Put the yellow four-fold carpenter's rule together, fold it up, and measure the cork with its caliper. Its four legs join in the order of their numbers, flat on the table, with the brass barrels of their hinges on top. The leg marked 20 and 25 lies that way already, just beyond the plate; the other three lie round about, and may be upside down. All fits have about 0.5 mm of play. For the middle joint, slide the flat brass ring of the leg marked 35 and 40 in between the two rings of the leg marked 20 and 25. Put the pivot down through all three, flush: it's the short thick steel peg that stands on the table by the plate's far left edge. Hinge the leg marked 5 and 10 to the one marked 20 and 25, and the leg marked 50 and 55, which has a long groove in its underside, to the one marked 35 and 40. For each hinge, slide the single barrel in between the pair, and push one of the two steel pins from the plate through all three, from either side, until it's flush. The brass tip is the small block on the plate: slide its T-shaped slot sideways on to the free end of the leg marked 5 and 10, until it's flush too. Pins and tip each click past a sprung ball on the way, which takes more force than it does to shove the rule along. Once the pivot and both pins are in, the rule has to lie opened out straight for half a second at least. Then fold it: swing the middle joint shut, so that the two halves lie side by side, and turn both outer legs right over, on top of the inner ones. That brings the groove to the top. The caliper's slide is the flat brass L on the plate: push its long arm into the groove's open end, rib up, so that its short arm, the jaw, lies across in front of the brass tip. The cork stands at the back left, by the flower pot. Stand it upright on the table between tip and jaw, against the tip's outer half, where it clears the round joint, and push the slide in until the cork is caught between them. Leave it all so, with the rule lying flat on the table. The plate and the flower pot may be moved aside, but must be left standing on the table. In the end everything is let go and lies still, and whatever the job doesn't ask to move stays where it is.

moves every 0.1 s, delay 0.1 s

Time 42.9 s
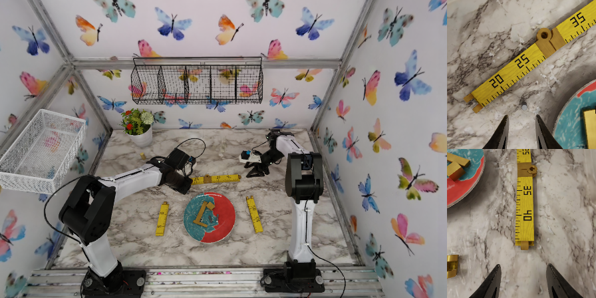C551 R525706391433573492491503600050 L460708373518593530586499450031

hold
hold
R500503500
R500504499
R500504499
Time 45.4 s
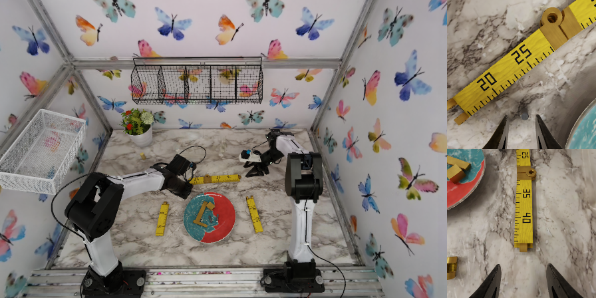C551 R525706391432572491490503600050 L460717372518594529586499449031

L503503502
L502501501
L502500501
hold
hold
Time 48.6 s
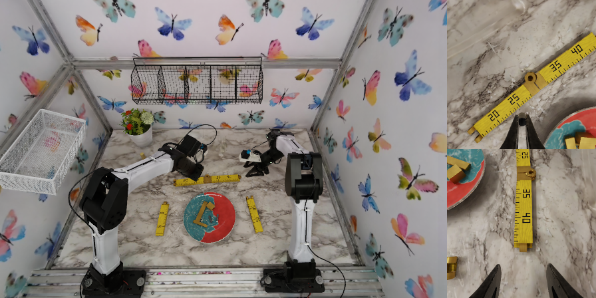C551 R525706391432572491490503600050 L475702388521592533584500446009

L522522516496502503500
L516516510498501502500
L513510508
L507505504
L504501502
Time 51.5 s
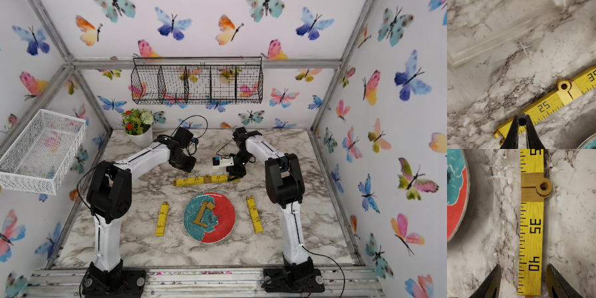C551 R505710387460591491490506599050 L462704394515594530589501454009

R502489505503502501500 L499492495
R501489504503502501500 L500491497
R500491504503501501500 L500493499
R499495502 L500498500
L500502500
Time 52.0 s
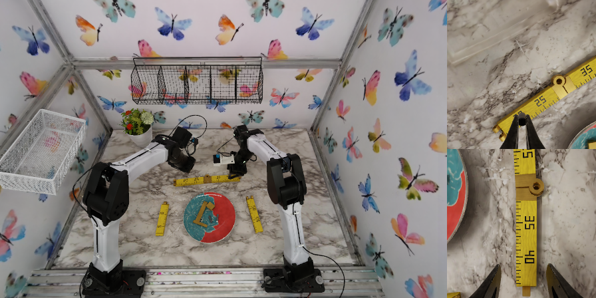C551 R506707389459591494493503600050 L462701393517594531588499452009

R499503500 L500503500
R499503500 L500502500
R499503499 L500502500
R500503499 L500502500
R500503498 L500502500
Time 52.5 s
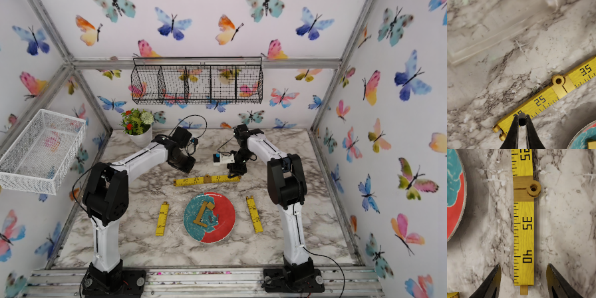C551 R506706389459591495493502600050 L462701392517594530588499452009

R500503498 L499502500
R500503498 L499502500
R500503498 L500502500
R500503498
R500503498
R499511500
R498517501
R497520503
R498522502
R499523502
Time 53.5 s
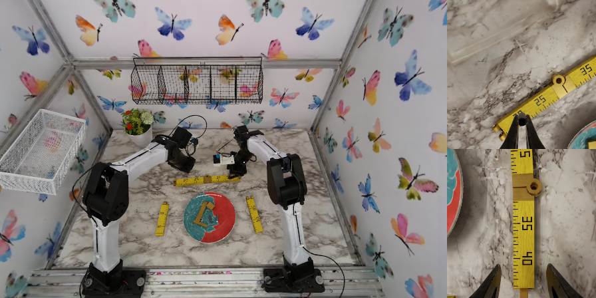C551 R506708389459591496493501600050 L462701392517594530588499452009

R500525500
R499524500
R499523500
R499522500
R500523500
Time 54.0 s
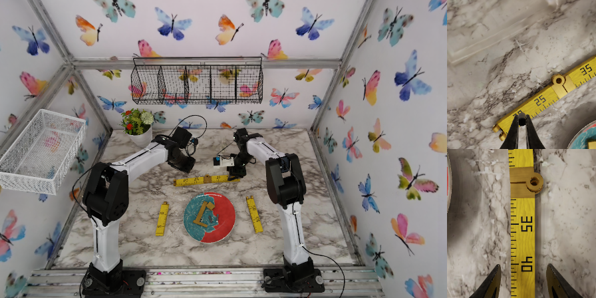C551 R506713390459591496493501600050 L462701392517594530588499452009

R500520500
R500517499
R500515498
R500514498
R500513498
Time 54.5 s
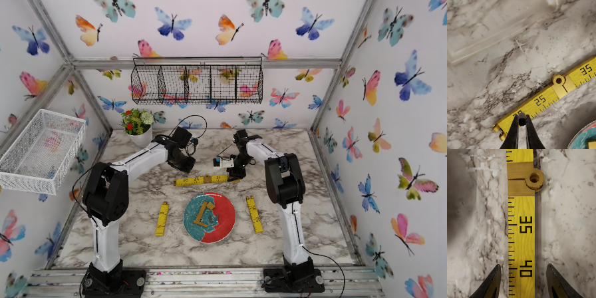C551 R506715390459591496493501600050 L462701392517594530588499452009

R500512498
R500511498
R500507499
R500502500
hold
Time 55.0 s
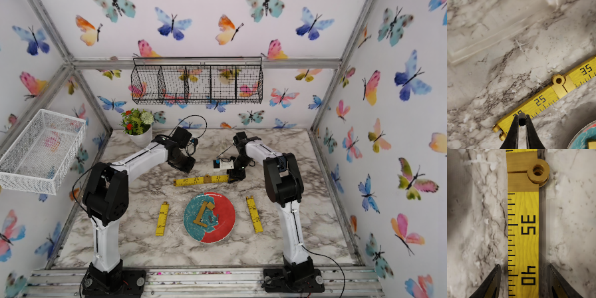C551 R506718389459591494493503600050 L462701392517594530588499452009

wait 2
R500499501500500500494
R500499501500500500494
R500499500500500500488
R499499501500500500488
R499499500500500500488
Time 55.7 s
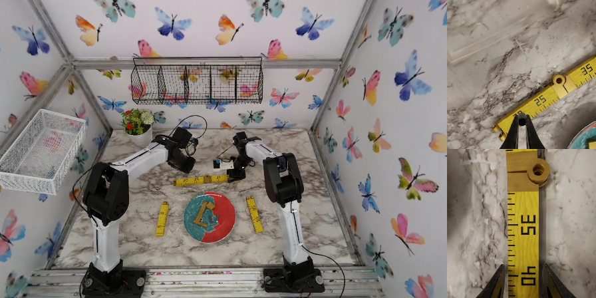C551 R506718389459591494493503600036 L462701392517594530588499452009

R500499501500500500488
R500499501500500500488
R500499501500500500488
R500499500500500500494
R500499501501500500494
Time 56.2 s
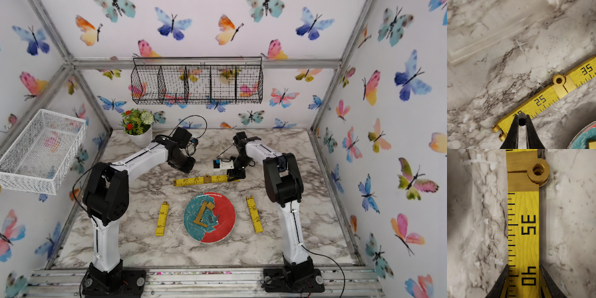C551 R506718389459591494493503600030 L462701392517594530588499452009

R500499501501500500494
R500499501501500500504
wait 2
R499499503499497499500
R497498505497493498500
R497498504497494499500
R499499499498496499500
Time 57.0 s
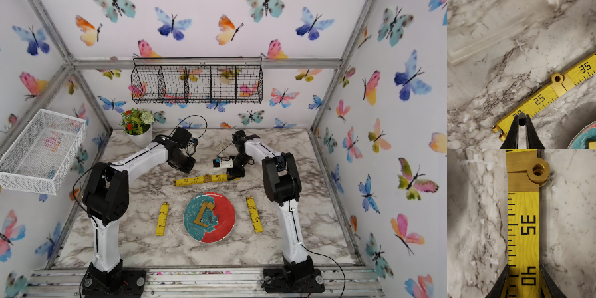C551 R505718393460592493490504599030 L462701392517594530588499452009

R501500492497497499500
R501499493498498499500
R501499493498498499500
R501499493498498499500
R501500493498498499500
R501499494
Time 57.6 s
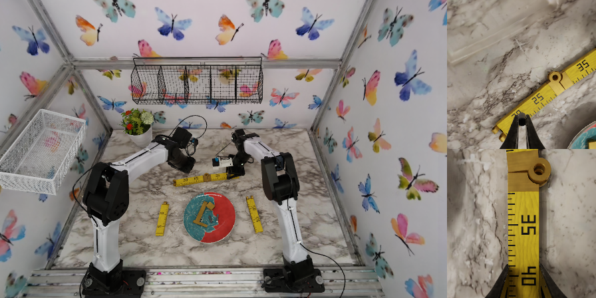C551 R505718392461592492489504599030 L462701392517594530588499452009

R501499495
R500499496
R500499497
R499499498
hold
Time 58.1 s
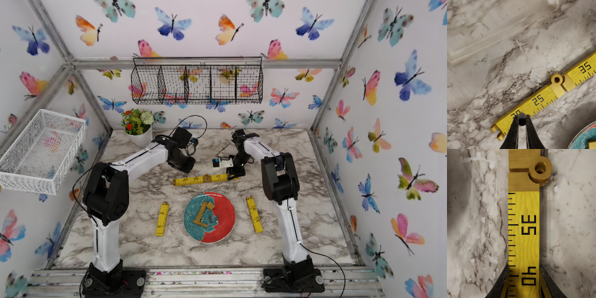C551 R505718391461592490488506599030 L462701392517594530588499452009

hold
R497499500
R495499501
R496499501
R496499503
R497500505
R497500506
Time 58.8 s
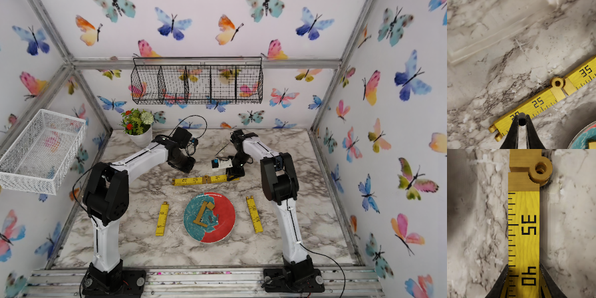C551 R505717390463592488487507599030 L462701392517594530588499452009

R497500506
R497500506
R497500506
R498500506
R498500506
R498500505
R498500505
R498500504
R499500503
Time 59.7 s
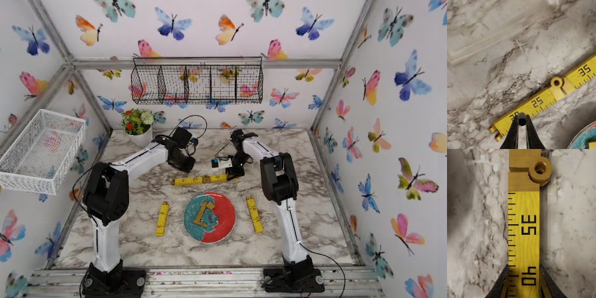C551 R504718391463592489487506599030 L462701392517594530588499452009

R499500502
hold
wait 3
R498499499
R496499500
R496499500
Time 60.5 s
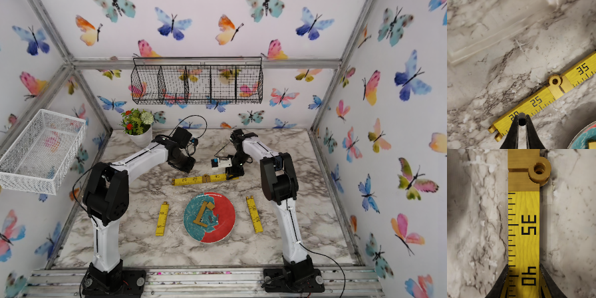C551 R504718391462592490488505599030 L462701392517594530588499452009

R497499499
R497499498
R497499498
R497499498
R498499498
R498499498
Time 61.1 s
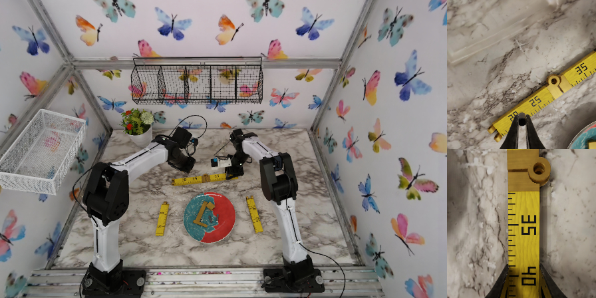C551 R503718391462592490488505599030 L462701392517594530588499452009

hold
hold
hold
R501500500499500501525
R501500500499500501525
R502500500500500500516
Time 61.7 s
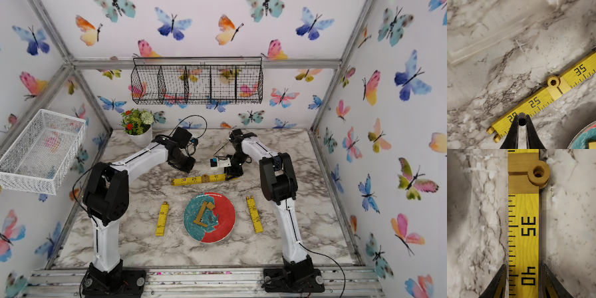C551 R502717392460591490487505599053 L462701392517594530588499452009

R504503498
R506504498
R505504498
R505500498
R505495498
R505486498
R505477499
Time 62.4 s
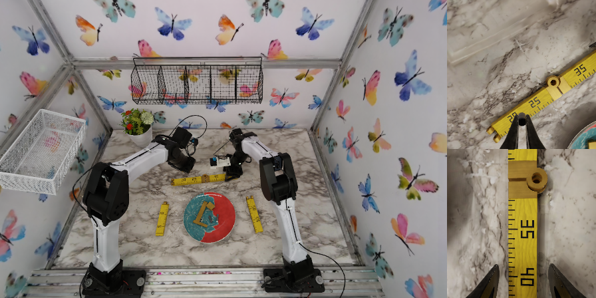C551 R502716391460591489487506599054 L462701392517594530588499452009

R506470501
R508468502
R521470500501503498500 L507501501499501501500
R533470499501505498500 L515502501498503501500
R548469500502507498500 L527507500497504502500
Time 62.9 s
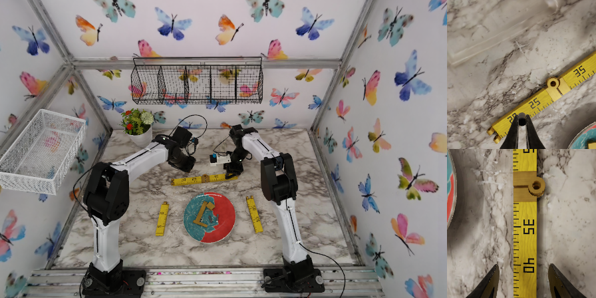C551 R504709391460591488489508599054 L464700394518593531588499452009

R558469500502508498500 L535515495494506504500
R551475499502507498500 L534522492493505504500
R539481497502504498500 L528525491493503504500
R521489495 L513523491494501504500
R509492494 L506518494496499503500
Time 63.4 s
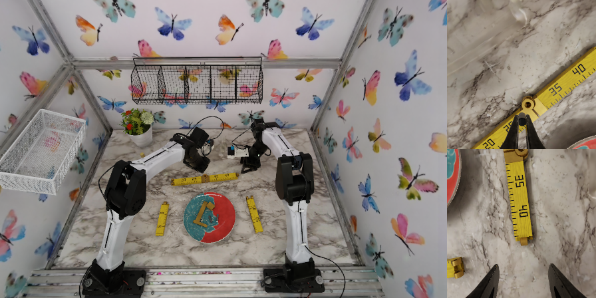C551 R522702393459591494500507600054 L479707394519595526583498445009

R505493494 L500510495498499503500
R504492495 L498505497
R504492495 L497503498
R504491496 L496503498
R504492497 L497503498
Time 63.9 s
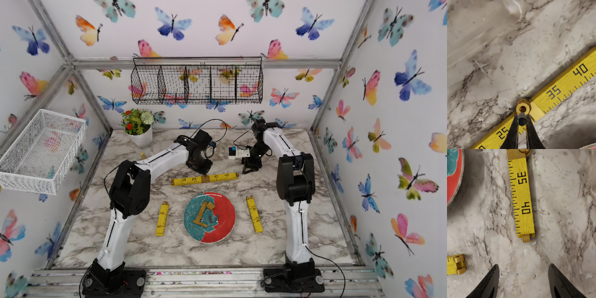C551 R522702392459591493499507600054 L479709394518595525584499446009

R504495499 L497503498
R503499499 L497503498
R502503499 L497503498
R502503500 L498503498
L499503498
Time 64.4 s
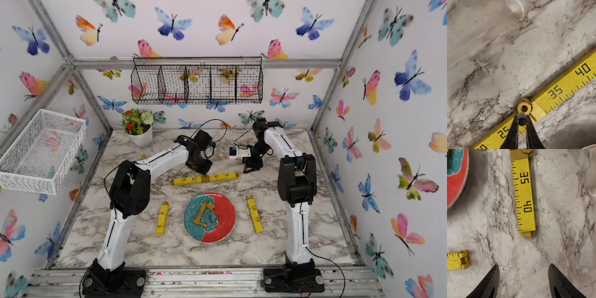C551 R523700391460592494498506600054 L479709394516595525584500446009

L499502498
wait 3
L490496499500499500500
L481493499500497500500
R490503500500499501500 L461485499500495500500
R481507500500497501500 L446472501501492499500
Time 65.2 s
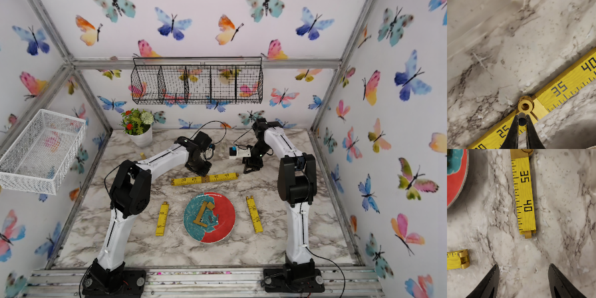C551 R523700391461592494498506600054 L475713391513597521585500447009

R462513500501494501500 L447461505504492497500
R445520500502492502500 L458458506505495496500
R446523503502493502500 L480470501504499497500
R456524505501495502500 L493484496502502498500
R476518508 L501492493501503499500
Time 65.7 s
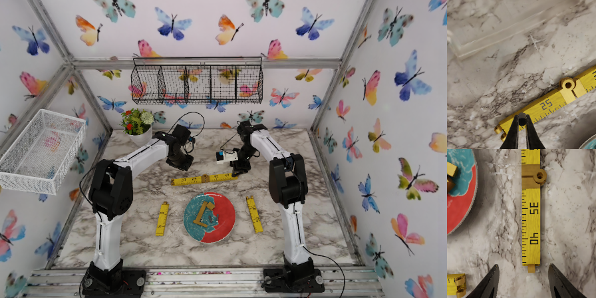C551 R506704388461592490485504599054 L458704395512596526590500457009

R490511510 L501492494501503499500
R497507509501503502500 L502489496502503498500
R497506508500503502500 L502488497502503498500
R497507507500503501500 L503488497502502498500
R498507506 L503489499502501498500
